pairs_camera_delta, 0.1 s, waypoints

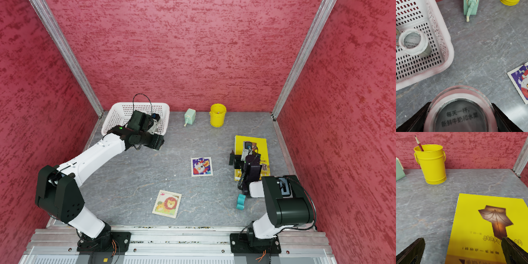R 226 104 925, 3 -52 85, 100 1 -3, 93. L -199 36 862, 22 9 97, 92 32 -23, 71. Camera 866, 1 -63 -78

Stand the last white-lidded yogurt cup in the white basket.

R: position x=+0 y=+0 z=+0 | L: position x=-29 y=-35 z=+16 rotation rx=+2.1 ry=-1.1 rz=-3.8 grip=-4
